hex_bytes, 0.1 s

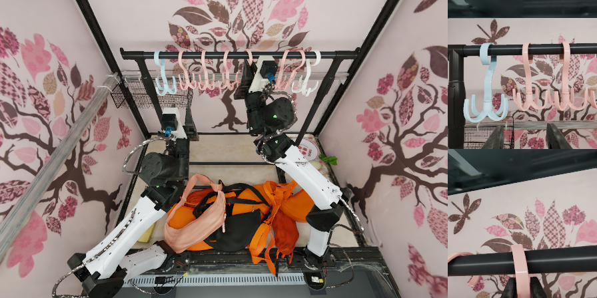R 70 249 511, -14 -52 84, 97 10 23, 10. L -124 325 413, 0 -48 88, 100 1 1, 39. Camera 906, 0 78 63, 100 0 0

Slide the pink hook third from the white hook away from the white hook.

7FE804803800800800F5A80080080080080080090B
